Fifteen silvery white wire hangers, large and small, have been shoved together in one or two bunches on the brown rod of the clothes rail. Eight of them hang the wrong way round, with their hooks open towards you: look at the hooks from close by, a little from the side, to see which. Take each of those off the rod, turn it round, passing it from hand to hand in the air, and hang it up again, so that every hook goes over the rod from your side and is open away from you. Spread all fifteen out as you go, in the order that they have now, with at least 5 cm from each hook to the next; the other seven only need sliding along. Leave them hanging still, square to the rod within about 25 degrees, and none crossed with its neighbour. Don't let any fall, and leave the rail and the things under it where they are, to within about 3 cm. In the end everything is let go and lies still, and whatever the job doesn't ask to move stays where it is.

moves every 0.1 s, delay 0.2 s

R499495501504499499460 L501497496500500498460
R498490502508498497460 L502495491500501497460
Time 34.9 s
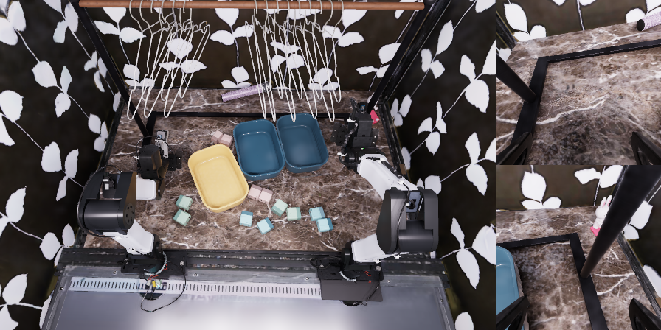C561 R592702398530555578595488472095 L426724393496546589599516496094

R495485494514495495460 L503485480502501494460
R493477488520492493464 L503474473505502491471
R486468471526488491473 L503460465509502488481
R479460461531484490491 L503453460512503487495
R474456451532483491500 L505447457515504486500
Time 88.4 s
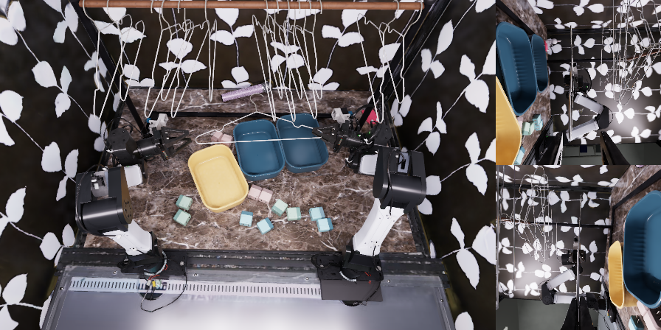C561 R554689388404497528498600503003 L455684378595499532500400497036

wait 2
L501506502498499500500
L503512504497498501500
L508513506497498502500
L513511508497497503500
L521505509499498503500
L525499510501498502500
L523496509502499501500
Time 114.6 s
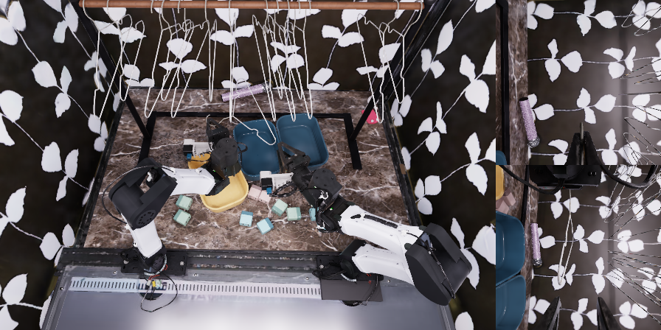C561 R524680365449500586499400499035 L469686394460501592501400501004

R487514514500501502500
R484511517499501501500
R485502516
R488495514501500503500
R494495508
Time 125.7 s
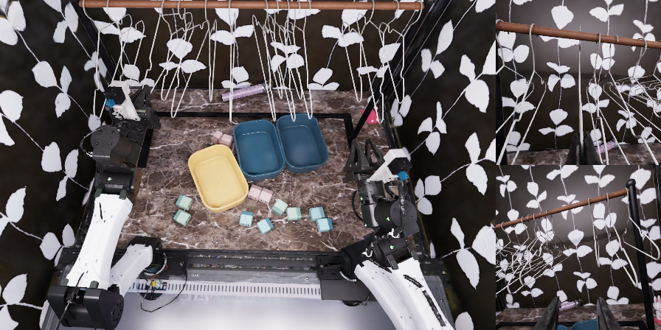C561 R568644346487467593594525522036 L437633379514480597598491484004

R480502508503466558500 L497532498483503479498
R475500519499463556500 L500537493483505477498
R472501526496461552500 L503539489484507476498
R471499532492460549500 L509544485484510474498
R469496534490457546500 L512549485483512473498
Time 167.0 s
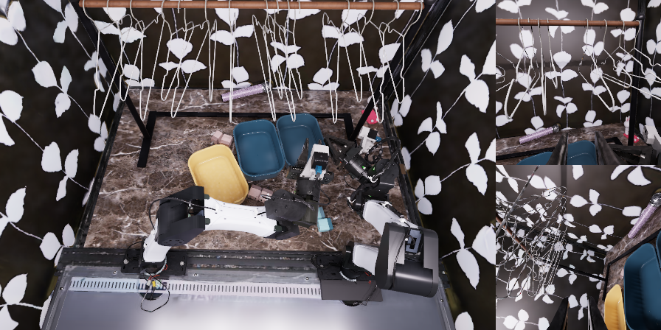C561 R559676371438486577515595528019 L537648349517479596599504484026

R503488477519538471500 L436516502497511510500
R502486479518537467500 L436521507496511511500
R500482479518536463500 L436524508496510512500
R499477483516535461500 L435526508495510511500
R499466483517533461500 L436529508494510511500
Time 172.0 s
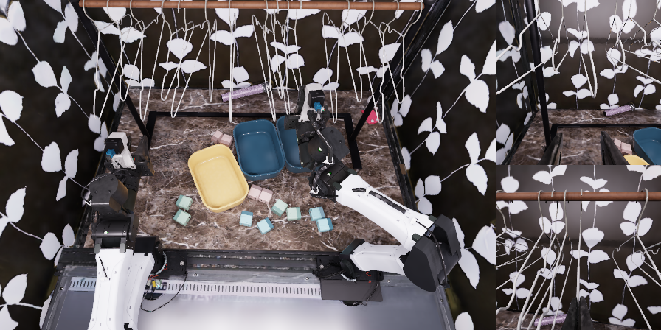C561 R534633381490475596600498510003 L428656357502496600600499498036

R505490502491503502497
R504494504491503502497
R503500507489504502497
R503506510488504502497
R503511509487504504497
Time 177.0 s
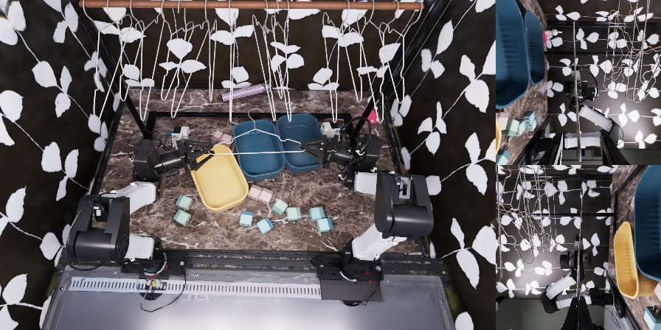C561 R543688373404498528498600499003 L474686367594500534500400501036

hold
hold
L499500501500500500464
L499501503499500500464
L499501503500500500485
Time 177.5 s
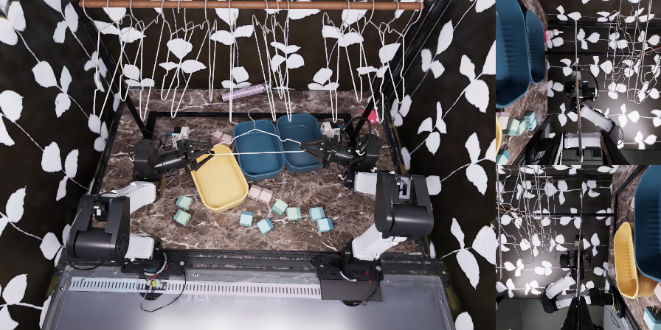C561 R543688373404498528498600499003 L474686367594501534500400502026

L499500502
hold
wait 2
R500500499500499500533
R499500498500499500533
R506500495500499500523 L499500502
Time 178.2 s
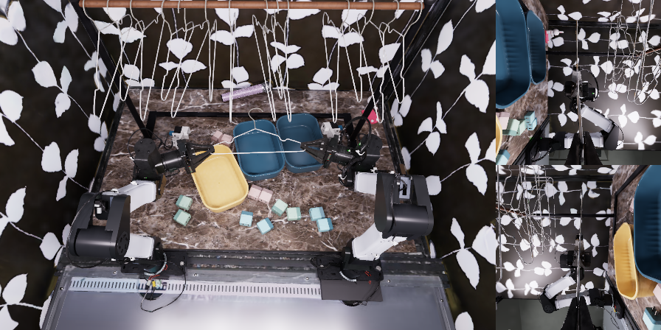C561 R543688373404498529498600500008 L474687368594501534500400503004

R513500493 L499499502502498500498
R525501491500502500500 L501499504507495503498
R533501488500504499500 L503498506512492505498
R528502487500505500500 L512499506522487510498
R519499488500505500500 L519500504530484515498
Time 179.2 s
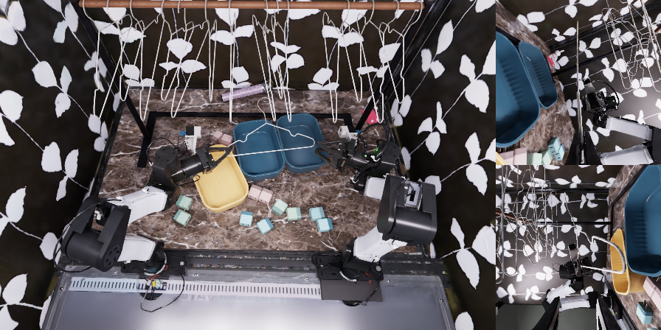C561 R555688371407498536498600500035 L489687367587502549522409464004

R499500494 L528492502537473529498
R499500495 L525486505533473526498
R500499497 L524480506531474524498
L520474506529473522498
L518471506527472521498
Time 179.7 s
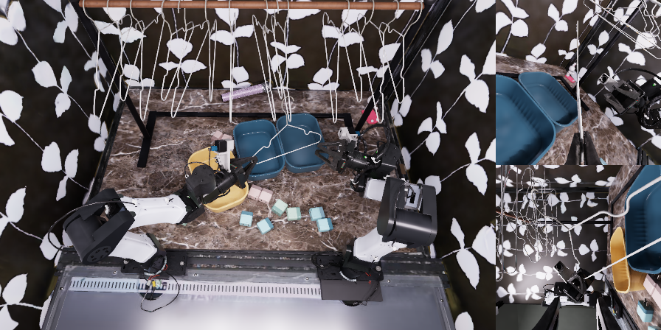C561 R555688370407498536498600499035 L508688360575505566558447438004

L517464506525470519498
L515458505524469518498
L516449506521467516498
L516444506519466514498
L516443507516468511498
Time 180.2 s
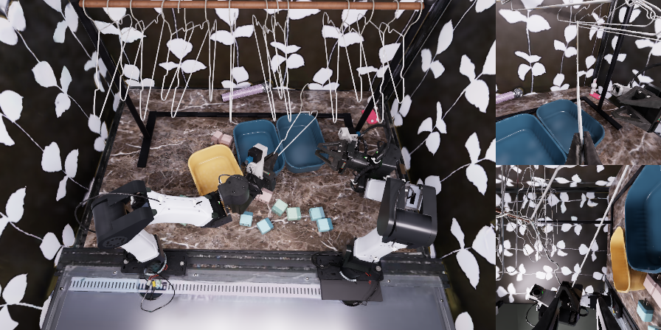C561 R555688370407498536498600499035 L522677359555497584583487446004

L514445507514470510498
L512450507511474507498
L513451507509476506498
L514454506508480503498
L516456506507483502498
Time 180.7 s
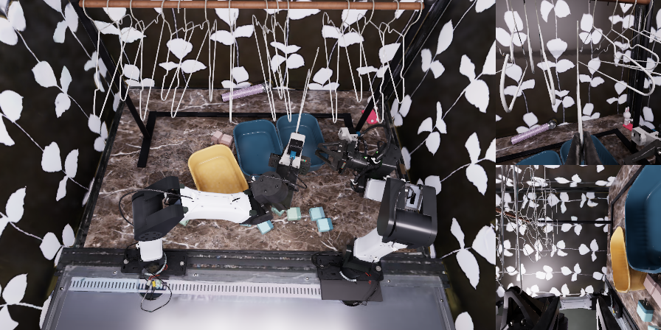C561 R555688370407498536498600499035 L534655362524482596597505477004

L515464505506487501498
L514471504505490501498
L512479502504494501498
L512484501504496501498
L511490500503498501498
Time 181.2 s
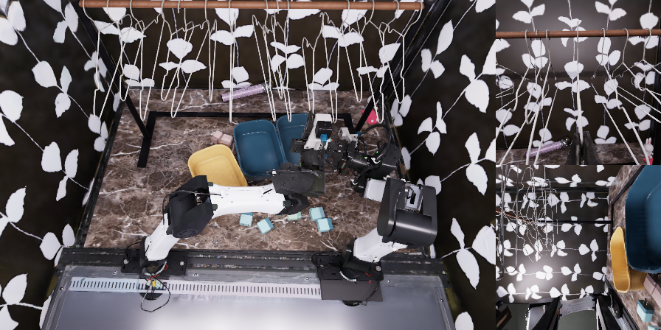C561 R555688370407498536498600499035 L541638365503473596600503497004

L511493500503499500498
L509499499
L508501499
L507503498501502503498
L507502498501502503498
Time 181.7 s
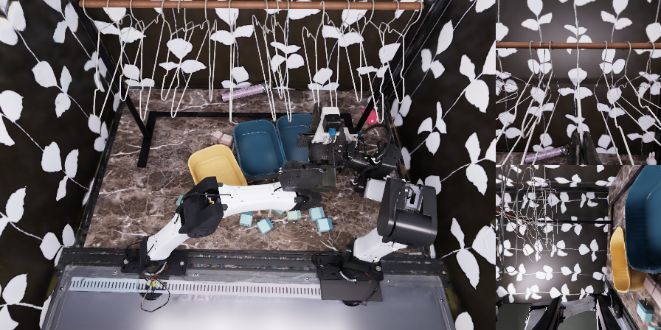C561 R555688370407498536498600499035 L542634366498471596600499502004

L507503498501502503498
L507502498501502503498
L507503499501502503498
L507503499501502503498
L506502499501502503498
L505502499
L504502499
L502500500
hold
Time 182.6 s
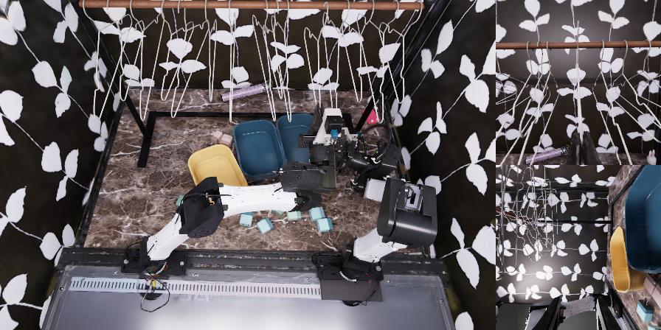C561 R555688370407498536498600499035 L544634366500470595600502501004

hold
hold
hold
hold
L501498504
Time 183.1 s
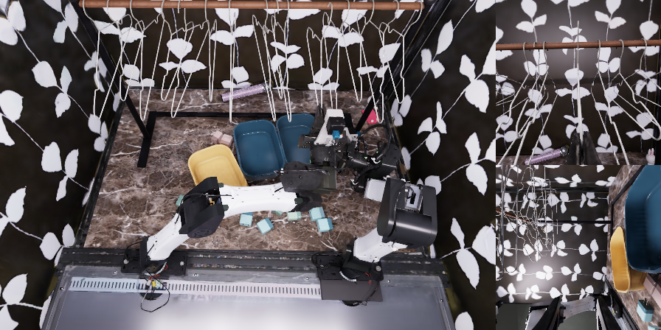C561 R555688370407498536498600499035 L544635365501470595600503500004

L503497508500501500498
L502495514
L500492520
L496491523501501497498
L493491526502500496498
L492494524502500496498
L492495521502500495498
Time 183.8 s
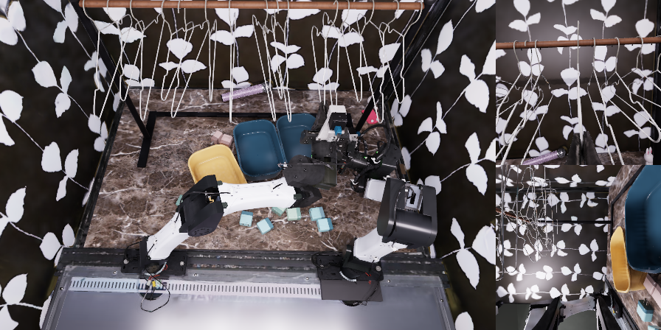C561 R555688370407498536498600499035 L546635369504470595600504497004

L493499518502500495498
L493502517502499496498
L494506514501499497498
L495510512
L496512509
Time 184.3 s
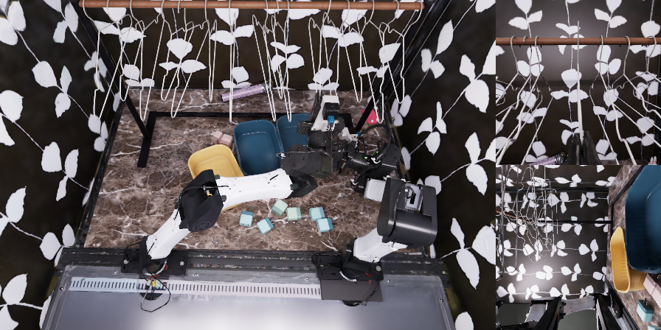C561 R555688370407498536498600499035 L545635376503468595600501497004

L497512507
L496510506
L495509506501498498498
L495509506
L495509506
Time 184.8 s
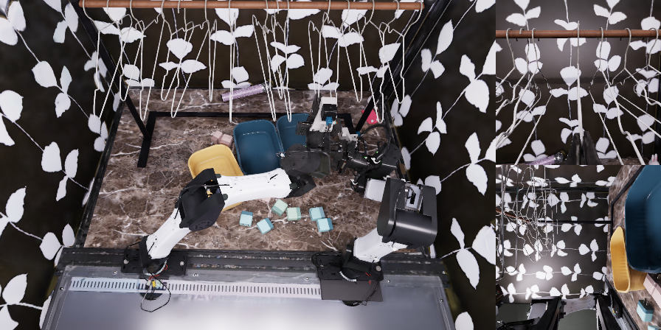C561 R555688370407498536498600499035 L545638378504469595600502496004

L495507506
L494504505
L494503505
L494502505
L494502505
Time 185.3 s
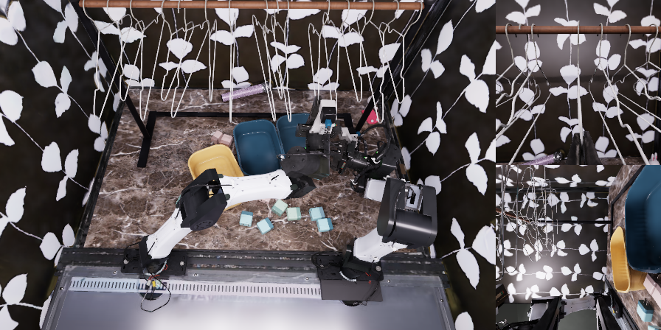C561 R555688370407498536498600499035 L545640378504468595600502496004

L494502505
L495502505
L497502503
L499502501
hold
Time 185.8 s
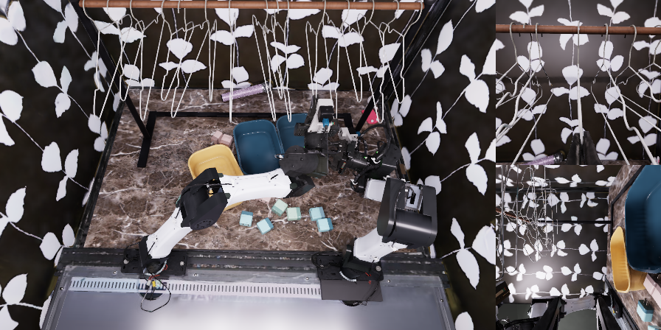C561 R555688370407498536498600499035 L544641379502468595600500497004

hold
hold
R500501500500500500489 L500500500499500500524
R500501500500500500489 L499500500499499500524
R500501501501501500494 L498500494499500500517
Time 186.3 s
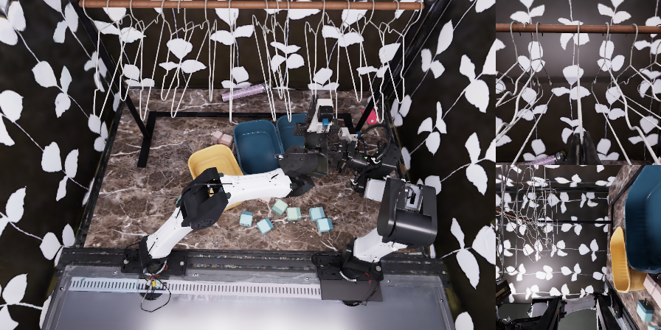C561 R555688370407498536498600499033 L544641379502467595600500498007

R500501502 L497500489498500500500
R500500503503505499500 L495500474497500499500
R500499505504509498500 L493494459496501498500
R497496504509518496500 L492486440496504496500
R495493503513524494500 L488477431496506495500
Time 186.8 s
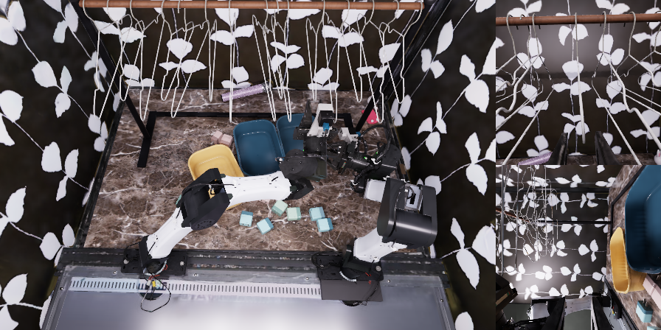C561 R555688369407498537498600501025 L545646377503470595600504498026

R490490498518530490500 L477473436496507494500
R490488497521534487500 L470475446496506495500
R490485495524536484500 L459481459497506498500
R493486495525537482500 L454486466497506500500
R496487496523536480500 L441491474498508503500
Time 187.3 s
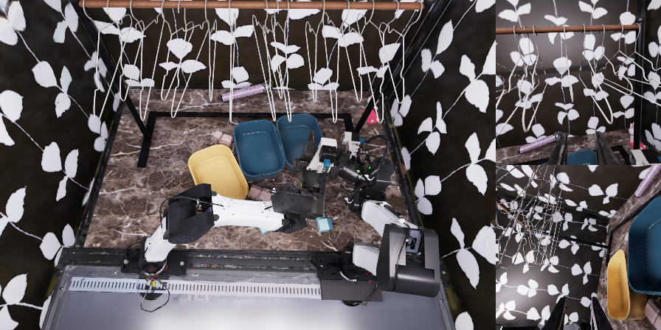C561 R549681364420494559510597523025 L543646352515475596599507486026

R499487498522535478500 L432492479498509504500
R501485499520535475500 L423494488499509505500
R502484500520535473500 L422496494499510505500
R503476500520535471500 L423503501499509506500
R504467499521535470500 L424510507499509508500
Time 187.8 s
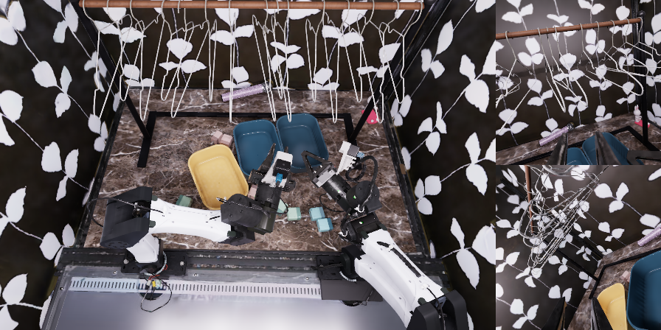C561 R539670354438484576539578549025 L517646344526479594596518477026

R505460498520536468500 L424516511498507507500
R506457497519537466500 L425521512496507506500
R504459500515538464500 L427523512494505502500
R502461501513537463500 L429526512492504500500
R501462505511534468500 L436527510490502497500
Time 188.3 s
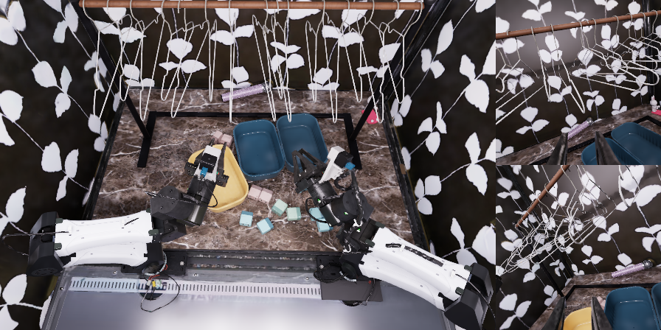C561 R532657348456481588575545548025 L479647349529480593594521475026

R501462507509530473500 L443527509488502495500
R501466513507525479500 L453527507487501494500
R498469517506520483500 L457524506486500491500
R497476523504514490500 L464517502488500489500
R495481527504509495500 L468509500491499488500
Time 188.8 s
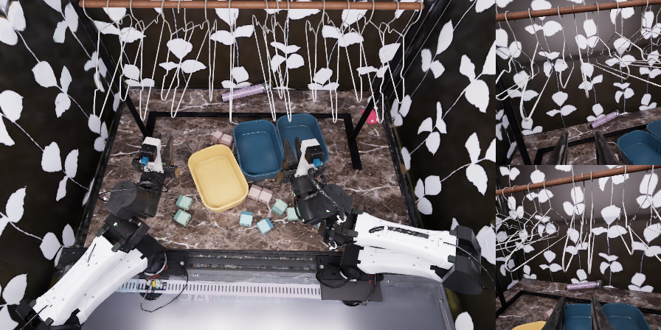C561 R527647350480484597597506522025 L446653356515485598598514487026

R496488530502506499500 L476499496495500489500
R494491530502502501500 L480493494498499490500
R493491530502500502500 L487489493500499493500
R493491530502500502500 L491487494502499495500
R493491523502499503500 L496485494503500496500
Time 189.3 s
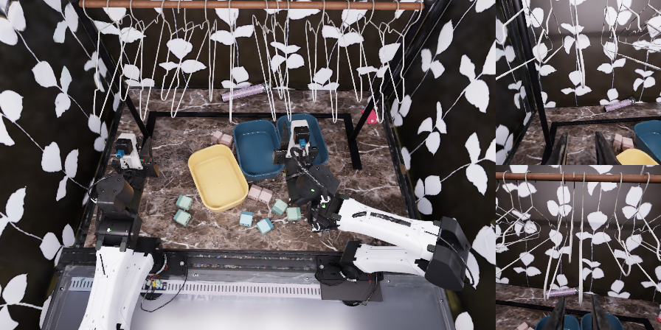C561 R527645362492484598600496507025 L430660359503498600600504497026

R494491517502499503500 L497485495504499497500
R495491509502498504500 L499485495504499498500
R495490505502498504500 L499485495504499498500
R494489502502498504500 L498485495504499498500
R494489501502498504500 L498485495504499498500
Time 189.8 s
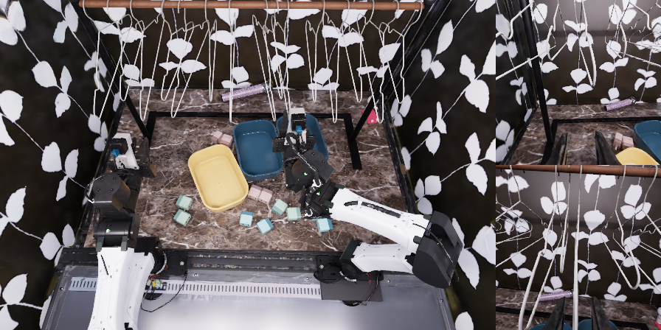C561 R528645370495484599600494504025 L429660358503500600600502497026

R494490501502498504500 L499486495504499498500
R494491501502498504500 L499491496503499499500
R495492501501498503500 L499495497
R497495500 L499497498
R499497500 L499498498
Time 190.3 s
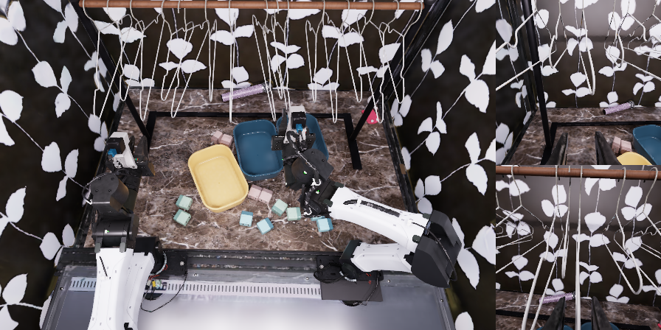C561 R527644371494483598600496505025 L429657358503497600600500497026

L499498499
R500502500
R500502500
R500502500
R500502500
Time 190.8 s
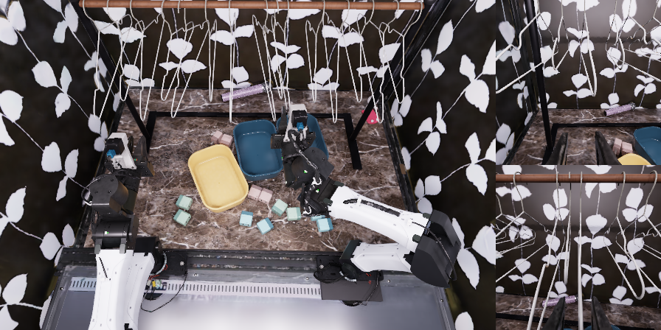C561 R526642371493482598600498506025 L428657357501496600600500499026

hold
hold
hold
hold
hold
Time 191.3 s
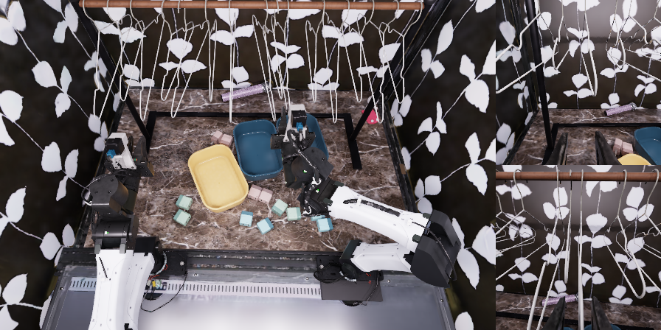C561 R526643371493482598600497506025 L428657357501496600600500499026

R501500500500500500475
R502500500500500500475
R502500500500500500492
hold
R503495500
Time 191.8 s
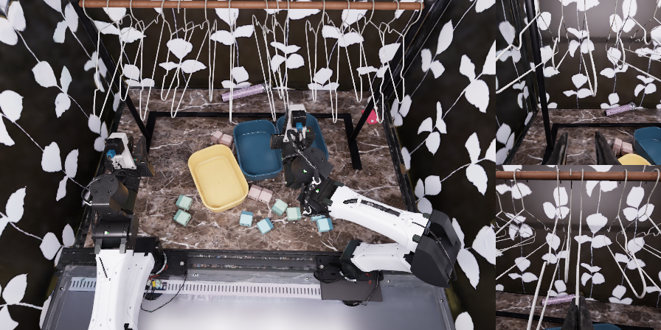C561 R526643371493482598600497507003 L428657357501496600600500499026

R505489500501501500500
R510490500502503501497
R515491499504505502497
R516494499504506503497
R515497498504505502497
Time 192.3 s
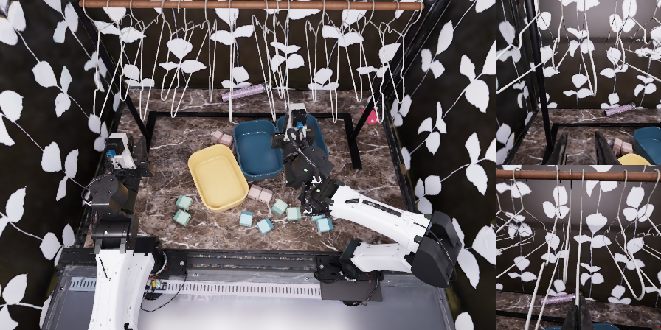C561 R527642371493483598600496506003 L428657357501496600600500499026

R512503499502504501497
R509508499501503499497
R507505499
R507502498
R506502499
